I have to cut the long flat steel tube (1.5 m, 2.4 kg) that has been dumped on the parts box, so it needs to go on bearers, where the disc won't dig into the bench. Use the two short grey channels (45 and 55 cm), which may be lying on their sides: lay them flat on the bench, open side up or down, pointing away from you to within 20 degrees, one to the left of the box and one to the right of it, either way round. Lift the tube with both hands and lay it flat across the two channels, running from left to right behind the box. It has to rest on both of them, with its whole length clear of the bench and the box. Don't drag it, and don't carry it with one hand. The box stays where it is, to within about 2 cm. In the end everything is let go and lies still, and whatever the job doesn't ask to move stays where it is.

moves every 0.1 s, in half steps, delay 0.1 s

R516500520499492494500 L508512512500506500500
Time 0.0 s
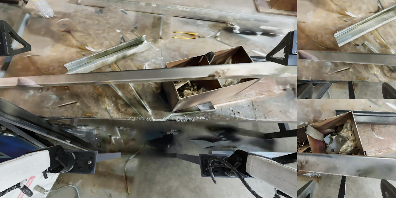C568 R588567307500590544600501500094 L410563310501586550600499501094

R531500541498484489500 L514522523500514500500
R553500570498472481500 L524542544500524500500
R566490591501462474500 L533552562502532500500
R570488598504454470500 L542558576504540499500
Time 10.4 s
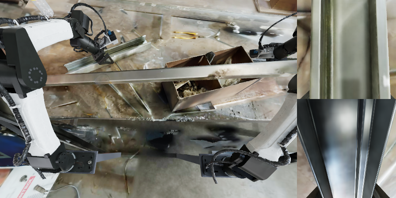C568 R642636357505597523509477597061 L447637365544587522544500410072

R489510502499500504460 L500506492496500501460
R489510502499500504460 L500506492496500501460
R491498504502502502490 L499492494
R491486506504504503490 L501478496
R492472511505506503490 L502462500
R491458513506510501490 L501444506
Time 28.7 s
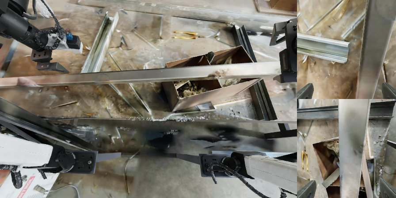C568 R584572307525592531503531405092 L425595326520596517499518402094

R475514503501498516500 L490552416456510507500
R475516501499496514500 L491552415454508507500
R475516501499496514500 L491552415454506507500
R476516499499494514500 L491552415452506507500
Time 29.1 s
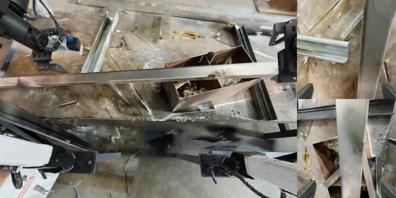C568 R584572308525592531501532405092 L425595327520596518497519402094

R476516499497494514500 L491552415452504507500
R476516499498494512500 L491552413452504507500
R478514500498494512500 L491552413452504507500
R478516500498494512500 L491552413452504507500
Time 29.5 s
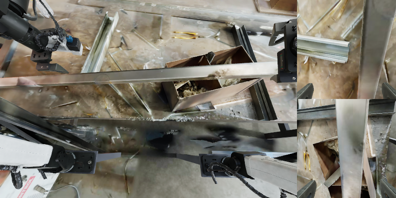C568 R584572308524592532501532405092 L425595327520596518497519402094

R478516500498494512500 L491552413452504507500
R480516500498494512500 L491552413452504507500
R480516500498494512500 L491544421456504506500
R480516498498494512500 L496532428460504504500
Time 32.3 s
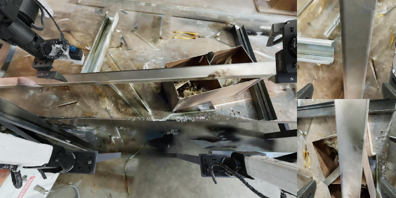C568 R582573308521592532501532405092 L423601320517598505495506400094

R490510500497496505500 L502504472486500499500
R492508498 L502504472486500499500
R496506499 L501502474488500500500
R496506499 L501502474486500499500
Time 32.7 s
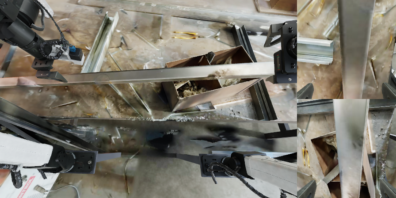C568 R581573308519593531501532405092 L423601320517598504495505400094

R496506499 L501502474486500499500
R498506500 L501502474488500500500
R498504502 L501502474488500500500
R498504502 L501500476488500500500
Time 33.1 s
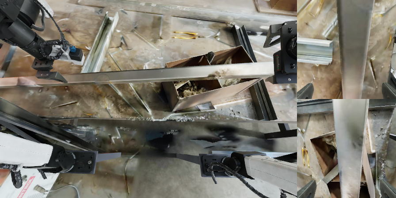C568 R581574307519593531501532405092 L423601319517599503495504400094

R498504502 L501500476488500500500
R498504502 L501500476488500500500
R498504502 L501500476488500500500
R498504502 L501500476488500500500
R498504500 L502500480490500500500
L501500486494500499500
L500498492
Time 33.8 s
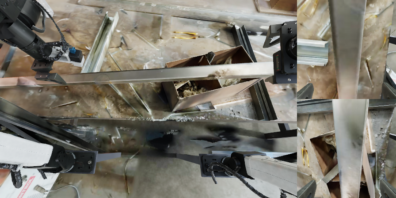C568 R581574307519593531501531405092 L423602317517599499495500400094

L501498496
L501498496
R501518506492500500500 L505516495
R502536513482500500500 L509534494
R503554517473502501500 L513552494500498500495
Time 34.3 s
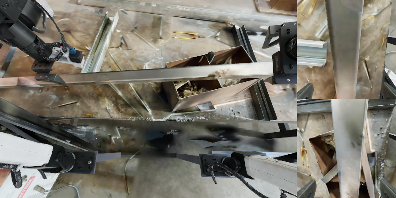C568 R581575308519594529501530405092 L423604315517598495495496400094

R505564517467502500500 L515554509506498499495
R507560507469504500494 L512548521514496501495
R506552499471504500494 L511542527516496501500
R507546495473506501495 L509536526516496501500
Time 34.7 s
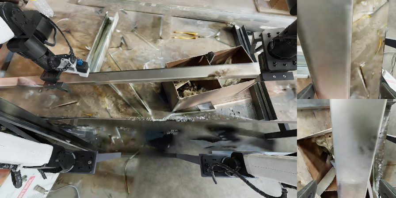C568 R580584311518597517501517401087 L424613312517598492495493400088

R509544494475506501500 L509530526515496499500
R510540490476506499500 L507524526515496499500
R509534487478506500500 L507520524514496501500
R509526485482506500500 L507514524512494500500
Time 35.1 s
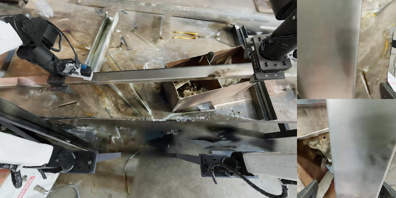C568 R580589313518598510500510401086 L425618313517598494495494400088

R509518485484506501500 L508506522512496500500
R507514483486506499500 L506502522510496500500
R507512483488506500500 L507500518510496500500
R507510483488504500460 L507500516508496500460
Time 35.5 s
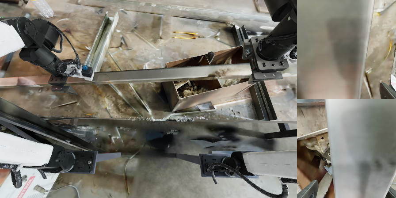C568 R581589313518598509500509400086 L425619314517598495495496400088

R507510483488504500460 L507500516508496500460
R507510485488504500460 L506500511506496499460
R507508493492504498460 L507500505504496499460
R508506491492504498460 L506500509506498499460
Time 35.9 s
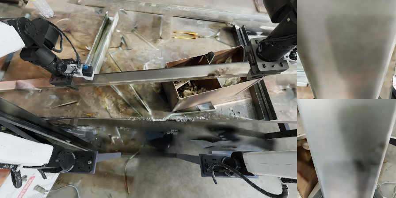C568 R580590312518598507500507400049 L425619314517598496497497400047

R508508491492504498460 L506500509506498499460
R508508491492504498490 L507500507506500499460
R507490493498504500490 L506480509515498499490
R509474494506502499490 L506460511522496500490
R509460496516500499490 L506444511535494499490
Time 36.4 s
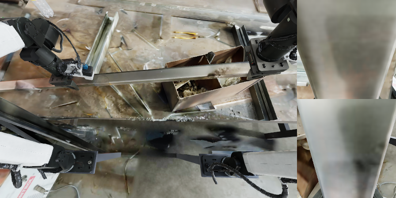C568 R580590312518598507500507400049 L425619314517598497497497400047

R509444496527498499490 L506426513545494499490
R509430494531498500490 L506408520551494500490
R510412492533502500490 L507390534555496501490
R511404496531504500490 L507382546553498500490
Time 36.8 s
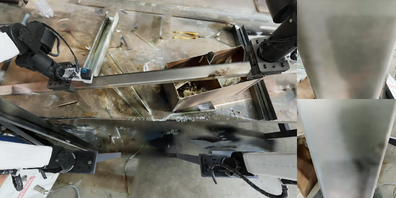C568 R580588312517598512503512401048 L424616310516599502501502400047

R511404496524504501490 L507382546547500501490
R509414494518506500490 L507394548543500500490
R509426494518506502490 L507404548543502500490
R507440495516506501490 L504414544540500502490
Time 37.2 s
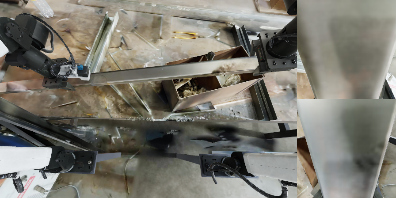C568 R581583312517597516503516401048 L425612311517598506501506400047

R507448495514506501490 L504420542538500502490
R507448497514506501490 L504420542538500502490
R507448497516506501490 L504420544538500502490
R507448497516506501490 L504420544538500502490
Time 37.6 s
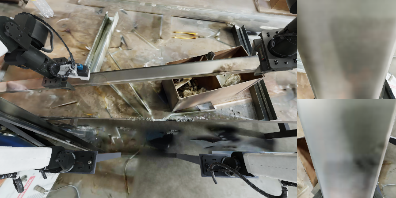C568 R581583311517597515503515401048 L425612311517598506501506400047

R506448499516506501490 L504420544540500502490
R506448499516506501490 L504420544540500502490
R506448499516506501490 L504420544540500502490
R506448499516506501490 L504420544540500502490
R506448499516504501490 L504420544538500502490
R507452497514506501490 L504422544538500502490
R505462497512506500490 L502434539535500501490
R505470493508506500490 L503446535530502502490
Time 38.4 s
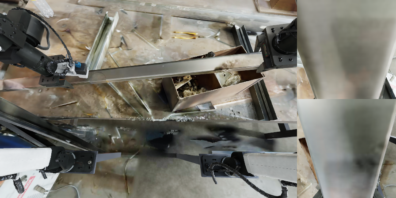C568 R581580312516597519504518402048 L425608311516598509502509400047

R506472491508506500490 L503448535528502502490
R506472491508506500490 L503448535528502502490
R505472493508506500490 L503448535530502502490
R505472493508506500490 L503448537531502500490
R505472493508506500490 L503448537531502500490
R505472493508506500490 L503448537531502500490
R505472493508506500490 L503448537530502502490
R505472493508506500490 L503448537531502500490
R505476493508506500490 L503452535528502502490
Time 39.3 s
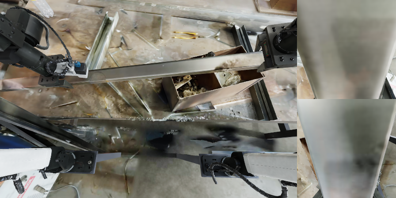C568 R581579313516597520504519402048 L425607311516598511502510401047

R506482491506506501490 L503458535526502501490
R506488491504506501490 L504462533524502501490
R503490495504506501490 L502464533524502501490
R502492498504506501490 L499464535524502501490
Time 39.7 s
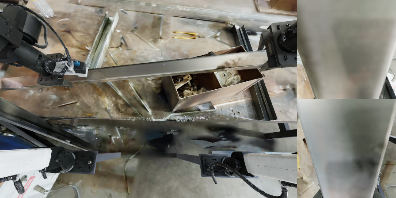C568 R581577312517597520504520402048 L425606311517598511502511401047

R502492498504506501490 L499464535524502501490
R502492498504506501490 L499464535524502501490
R502492498504506501490 L499464535524502501490
R502492498504506501490 L499464535524502501490
R502492498504506501490 L500466533524502501490
R502496498502506500490 L500470533522502500490
L500478529518502502490
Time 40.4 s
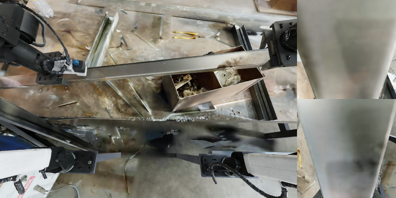C568 R581575312517596523504523403048 L425604312516598515502515401047

R502506500 L500484529516502501490
R502508500498506502490 L500486529514502501490
R502508498498506502490 L500486529514502501490
R502508498498506502490 L500486529514502501490
R502508500498506502490 L500488529514502501490
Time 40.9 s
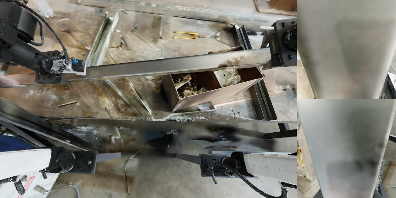C568 R581575312516596523504523403048 L425603312516598515502515401047

R502508498496506501490 L501488527514502501490
R502508498496506501490 L501488527514502501490
R502508498496504501490 L501490527514502501490
R502510498496506501490 L501490527514502501490
R502510498496506501490 L501490525514502501490
R502510498496506501490 L501490525514502501490
R502510498496504501490 L501490525514502501490
R502510498496504501490 L501492525512502500490
R502510498496504501490 L501492525512502500490
R502510498496504501490 L501492525512502500490
R502510498496504501490 L501492525512502500490
R502510498 L501492525512502500490
R500510498 L500492522512502500490
R500510498 L500492522512502500490
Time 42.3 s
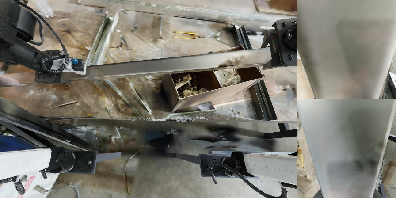C568 R582575312517596524503523403048 L425603313516597517502517401047

R500508498 L498494518510502500490
R500508500 L499494514508502500490
R500508500 L500496512506502499490
R500508498 L498496508
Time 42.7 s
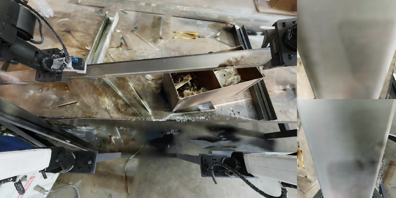C568 R582575312517596524502523403048 L425602315516597519501519402047

R500508498 L498496508
R500508498 L498496508
R508510522500502502490 L506490530508500502490
R517510546504500503490 L514484552512500502490
R526512575505500505490 L524480576511498504490
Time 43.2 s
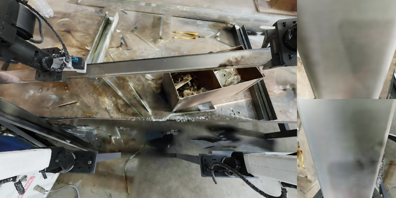C568 R583575312516596523501523403048 L426600316514596522501522402047

R531514598507496505490 L529490589507498504490
R533518609507494505490 L532504594502498502490
R531522608505494507490 L533512590500496502490
R531520608507494505490 L531510590502496502490
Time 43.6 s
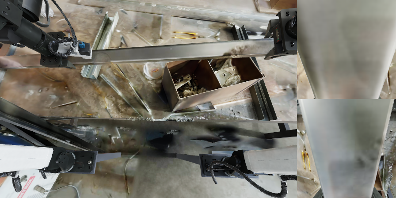C568 R588576325514596525501525403048 L431596329511596527501527404047

R531516608511494506490 L531504592505496503490
R531514608515494507490 L532502594510496502490
R533512609519494506490 L532502594512496502490
R534508615525492505490 L535500601520496502490
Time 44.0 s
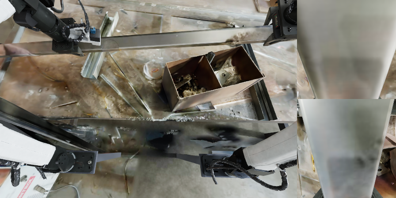C568 R594578339512595529501529404048 L436594342509595531502531405047

R535504621532492504490 L535496611526496501490
R537494632540492502490 L537488620537494499490
R539484640549492502490 L539480632545494499490
R541480643555490501490 L540476636549494498490
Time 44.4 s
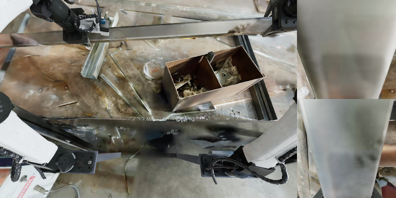C568 R599580353509592538503538408048 L441593354506591540503540408047

R541478645557490499490 L541472641551494498490
R540488638553490500490 L541480635547494497490
R536500636549490502490 L536488627543494498490
R530526618534492503490 L528508607529496500490
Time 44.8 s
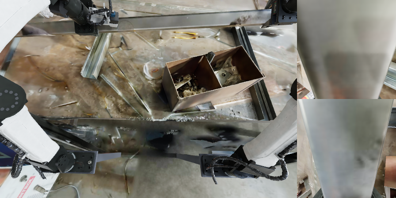C568 R605584365507586550503550414048 L447593366504585552503552415047

R523544598524492505490 L521522590518496502490
R515558570513494505490 L511538565507496504490
R507568544503494507490 L506552540497498505490
R502582521492496509490 L499564516487498506490
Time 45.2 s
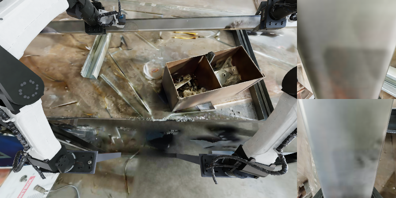C568 R608596372504587548502548412048 L449601372501587550502550413047

R497600505482496511490 L494580501476498507490
R493618493473496511490 L491598486467498510490
R489628482467496512490 L490610478461498511490
R491624476465496511490 L489614471458498508490
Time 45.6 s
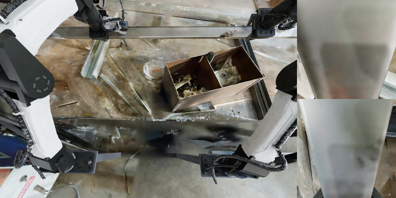C568 R608611371501593537500537407048 L449611371498592539500539408047

R490616469463498511490 L490614469458500508490
R490596469466498507490 L488606467458500506490
R492578470466498507490 L489596465460500504490
R491552474475498505490 L490578469467500502490
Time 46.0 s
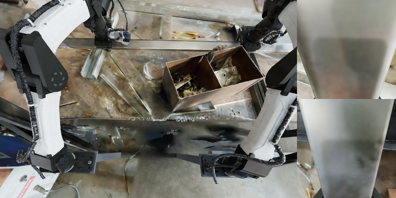C568 R608629368499598521500521402048 L449624368496597523500523403047

R489536475480498506490 L491564472473500501490
R488524477487498506490 L491548474479500502490
R489524484489498504490 L493542476482500500490
R490524488491498504490 L492540480484500501490
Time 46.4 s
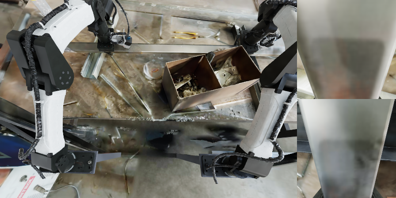C568 R608630368500598518500518402048 L450628368497598520500520402047

R490524490491498504490 L493540484486500499490
R491524492493498503490 L494540487486500499490
R493526495493498503490 L496540489488500500490
R493526495493498503490 L498540487488500500490
R493526495493498503490 L496538487488500500490
R493526495493498503490 L494538487488500500490
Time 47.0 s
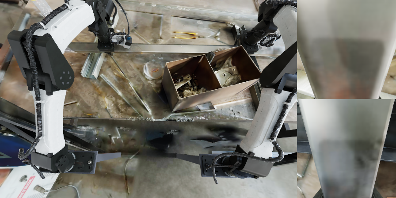C568 R609630368500598518500518402048 L450628369497598520500520402047

R493526495493498503490 L492538488488500500490
R493526495493498503490 L493538486488500500490
R493526495493498503490 L494538487488500500490
R493524495493498503490 L494538487488500500490
R493524495493498503490 L494538487488500500490
R493524495493498503490 L493538486488500500490
R493524493493498503490 L493538486488500500490
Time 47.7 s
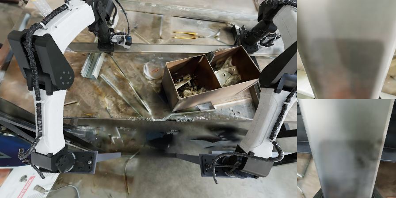C568 R609630368500598518500518402048 L450628369497598520500520402047

R491524492493498503490 L494534487488500500490
R491524492493498503490 L495532485488500500490
R491522492495498503490 L495532485488500500490
R491524492495498503490 L495530485488500500490
R491524492495498503490 L495530485488500500490
R491524492493498503490 L495530485488500500490
R491524492493498503490 L495530485488500500490
R491522492495498503490 L495530485488500500490
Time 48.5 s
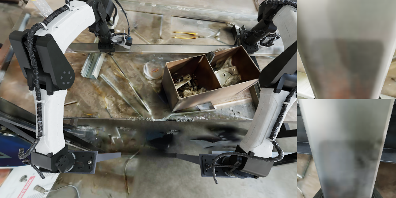C568 R609631368500598518500518402048 L450629369498598520500520402047

R489522492495498503490 L495528483488500500490
R489522492495498505490 L495526483487500502490
R489524492495498505490 L495524483487500502490
R489522492495498505490 L495524483487500502490
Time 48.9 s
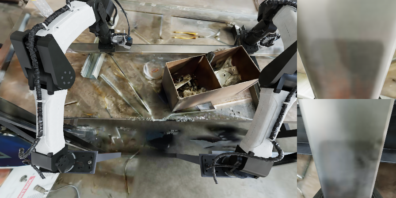C568 R609631368501598518500518402048 L450629369498598520499520402047

R489522492495498503490 L494524480487500502490
R489522492495498503490 L494526478487500502490
R489522492495498505490 L494526478487500502490
R489522492495498505533 L494526478487500502534
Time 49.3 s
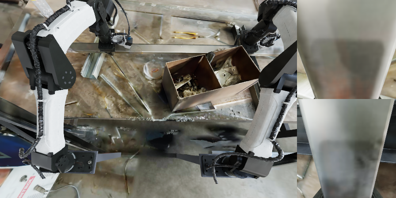C568 R609631368501598518499518402048 L450629370498598520499520402047

R489522492495498505533 L494526478487500502534
R489522492495496503528 L494526476487500502529
R489522494496490501500 L485546452475496505500
R489522496496488501500 L485548450475496505500
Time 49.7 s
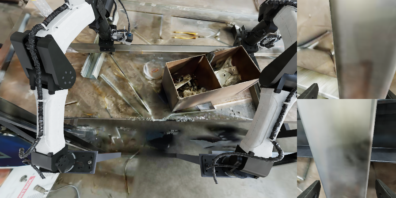C568 R609631368500598517495517402079 L452626373500597526498526403080

R489522496496488501500 L485548450475496505500
R489522496496488501500 L485548450475496505500
R489494492502488500500 L486520448478496506500
R490466490508488500500 L484494446481494504500
R496424481516488499508 L480452435487494506508
R503378486531488496508 L478414426491494504507
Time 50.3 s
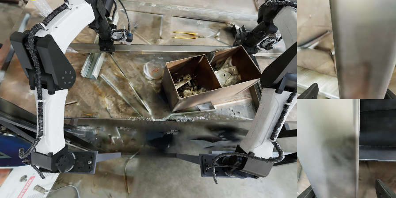C568 R608630364497599515494515401083 L452624373501596527498527404084

R512352482536488495507 L471394413491494506506
R514352478534486493500 L465408397484494509500
R514374478528484493500 L461450386473494513500
R508402471519482496500 L458480384464494515500
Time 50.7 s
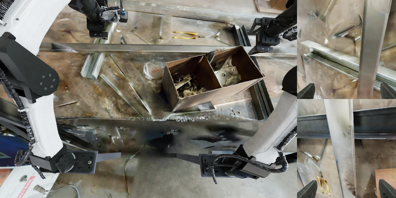C568 R612604361500594533491533406089 L451593371506589545500545411090

R502428470513480496500 L458502392460494517500
R498434471511480496500 L459508400462494515500
R494440480511480494505 L463514411464494515505
R493446486511480494505 L463518417464492515505
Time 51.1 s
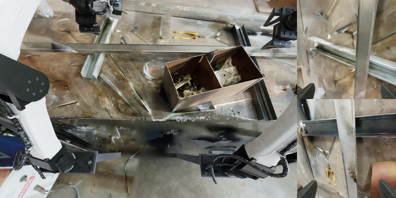C568 R614595356499593536490536407091 L449585364505589545499545411092

R493460496510480492500 L465532428464492515500
R492472500508480491500 L466546434464492515500
R493478503508482491500 L468560436462492515500
R493480505508482491500 L469562441462492515500
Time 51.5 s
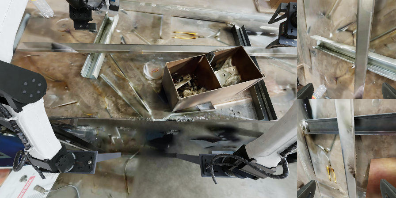C568 R614592354499593537491537407093 L449581362506589546499546411094

R493480507508482491500 L469562441462492515500
R493480507508482491500 L469564441462492515500
R493480507508482491500 L469562443462492515500
R493482507508482491500 L469562443462492515500
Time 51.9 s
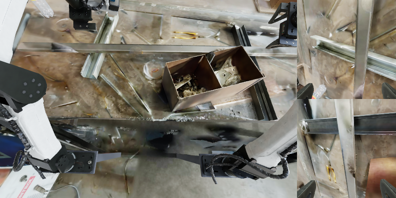C568 R614592354499593537491536407093 L449581362506589545498545411094

R495482507508482491500 L469562443462492515500
R494482509508482491500 L470562445464492515500
R494482509508482491500 L470560445464492515500
R494484509508482491500 L472558447467492514500
